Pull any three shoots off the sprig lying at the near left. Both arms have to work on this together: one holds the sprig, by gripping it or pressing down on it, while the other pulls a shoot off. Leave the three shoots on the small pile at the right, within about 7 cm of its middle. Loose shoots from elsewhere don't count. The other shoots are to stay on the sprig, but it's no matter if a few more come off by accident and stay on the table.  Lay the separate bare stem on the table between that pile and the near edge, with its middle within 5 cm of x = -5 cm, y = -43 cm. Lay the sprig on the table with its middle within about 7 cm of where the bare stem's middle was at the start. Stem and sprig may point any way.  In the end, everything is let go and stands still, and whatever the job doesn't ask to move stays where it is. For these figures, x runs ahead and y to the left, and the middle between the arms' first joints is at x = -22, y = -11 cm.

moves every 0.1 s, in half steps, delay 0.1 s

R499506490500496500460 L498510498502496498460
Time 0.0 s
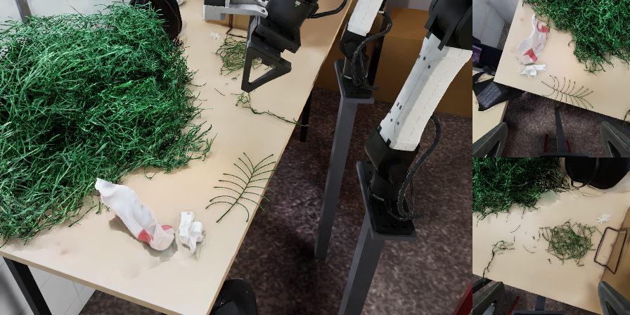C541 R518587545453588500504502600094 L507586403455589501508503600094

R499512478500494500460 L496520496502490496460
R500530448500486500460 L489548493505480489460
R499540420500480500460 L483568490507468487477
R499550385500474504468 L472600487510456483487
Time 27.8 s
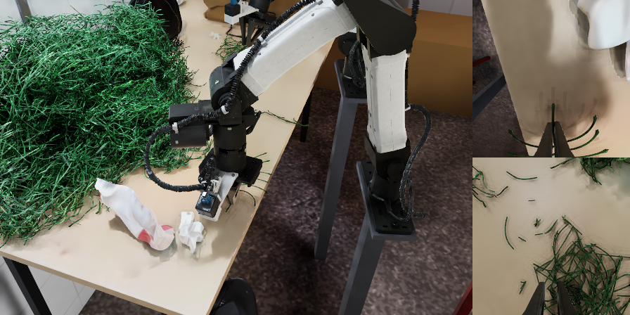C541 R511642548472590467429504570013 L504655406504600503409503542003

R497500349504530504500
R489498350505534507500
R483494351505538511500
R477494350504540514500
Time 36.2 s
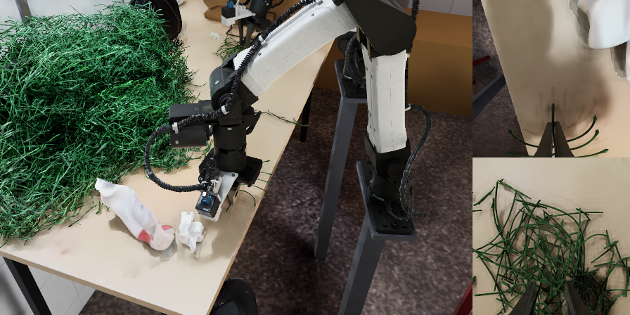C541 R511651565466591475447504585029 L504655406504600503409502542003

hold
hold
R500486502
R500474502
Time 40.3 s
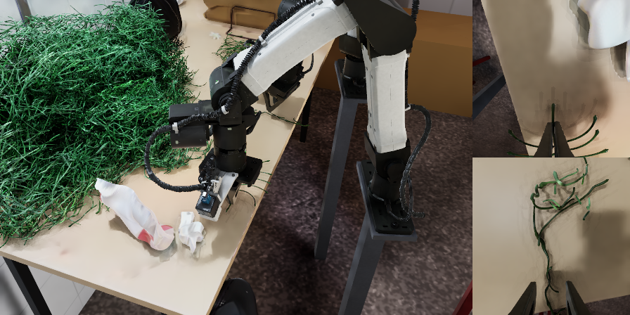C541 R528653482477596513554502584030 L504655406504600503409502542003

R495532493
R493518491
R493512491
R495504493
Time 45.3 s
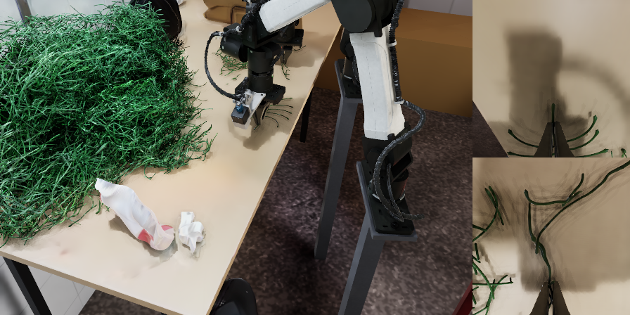C541 R536658547505597525598501480004 L520657473504600502413503549003

R494498505503504506497
R494498505503504506497
R493496505503504506497
R494498505503504506497
R494498505503504506529 L500498498500500500528
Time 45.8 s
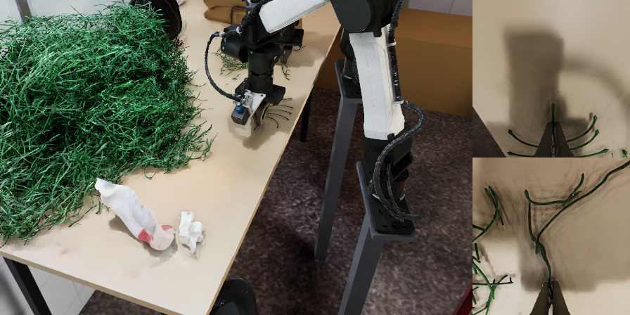C541 R536658547505597525598501480004 L520658474504600502413502549003

R494498505502504504529 L500498498500500500528
R495494507502504504520 L500498498500500500518
R500500500500500500500 L500500500
hold
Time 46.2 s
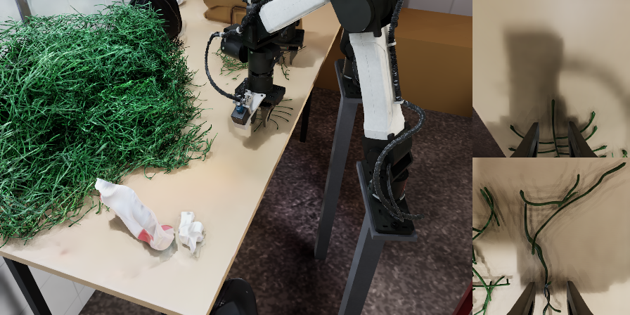C541 R537658547505597525598500479032 L520658474504600502413502549029

R500498500
R500496500
hold
R498496500
R498496500
R498496500
R498496500
R498496500
R498488500 L500490500
R498478500 L500482500
R498450500 L500454500
R498422500 L500426500
R498394500 L498398502
R498378500 L498382502
R510390499 L504384496
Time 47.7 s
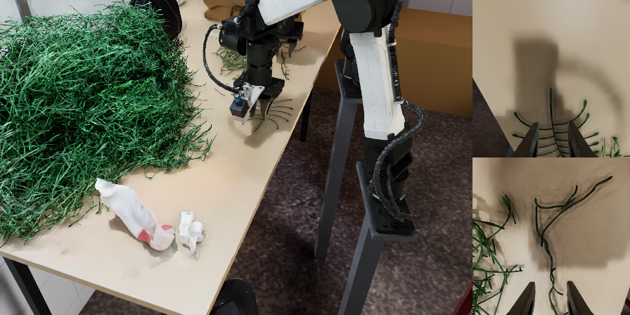C541 R536652548504597526598501479032 L519653474505600501413504549029

R520404496499500494500 L509394491
R525422493497500492500 L513414486
R524430495 L513428488
R520440496 L511440489
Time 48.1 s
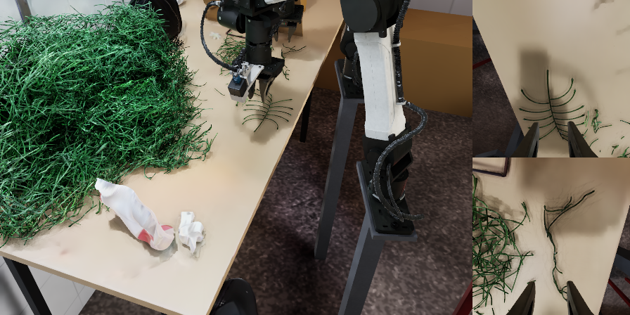C541 R535640548504597526598501479032 L518640475504600502413503549029

R516448496 L507446491
R514456496 L507454493
R512462497 L504458496
R508464497 L502460498
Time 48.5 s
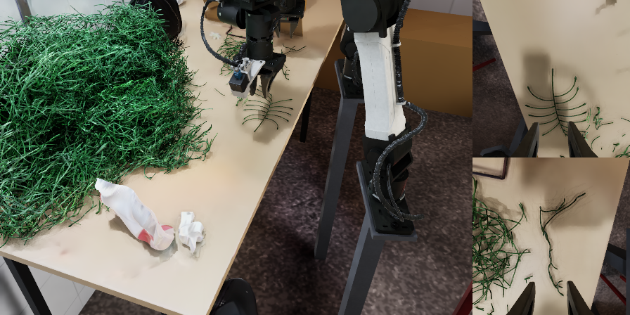C541 R536637548506597525598499479032 L519638474506600500413505549029

R506464497 L502460498505500506500
R506464499 L500460500505500506500
R506470499 L500460500505500506500
R508482497 L500466500505500506500
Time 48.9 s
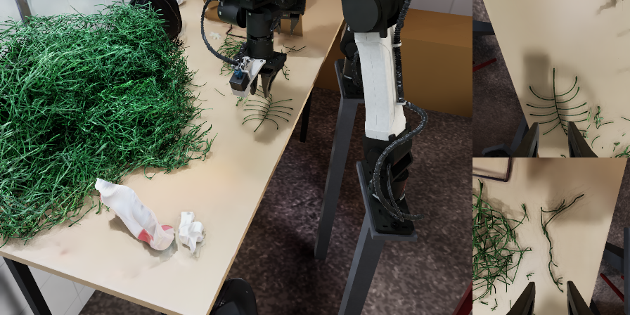C541 R536634547504597526598501479032 L519636474506600501413505549029

R508494497 L502480498
R504500500 L502494498
hold
L498504500
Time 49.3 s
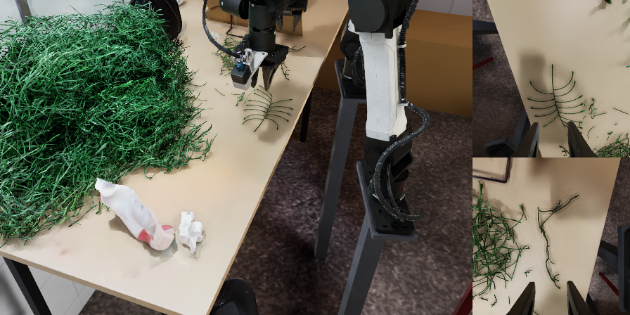C541 R537632547505597525598500479032 L520632474504600503413502549029

L498504502
L498504502
L498504502
L498504500
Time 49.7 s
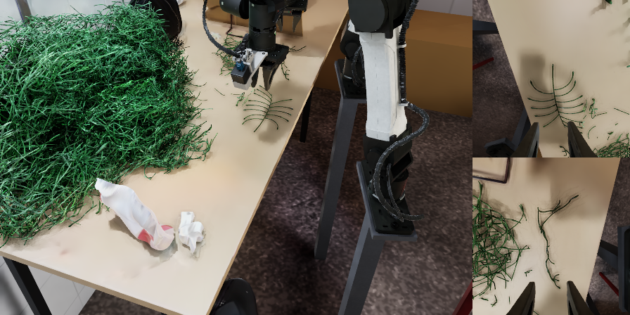C541 R537632547505597525598500479032 L520632474504600503413502549029

L498504500
L498504500
L498504500
L498504500
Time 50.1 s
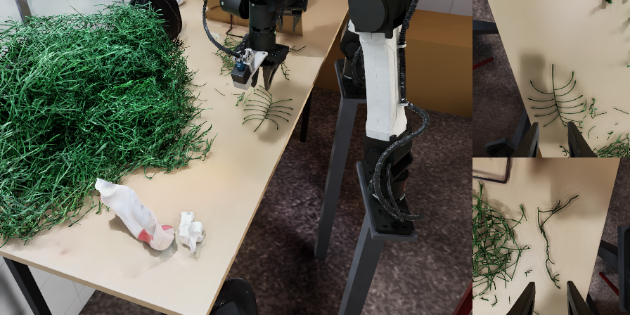C541 R537632547505597525598500479032 L520632474504600503413502549029

L498504500
L498504500
L498504500
L498504500
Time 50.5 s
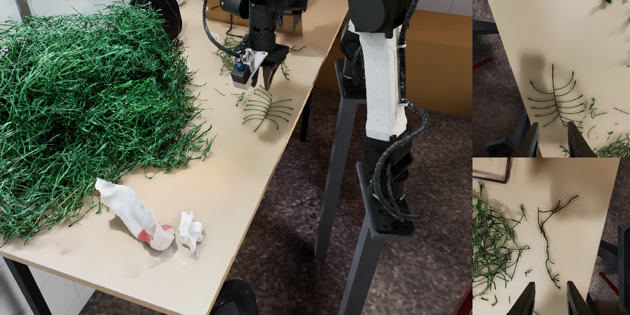C541 R537632547505597525598500479032 L520632474504600502413502549029

L498504500
L498504500
L498504500
L498504500
L498504502
L498504502
L498504500
done
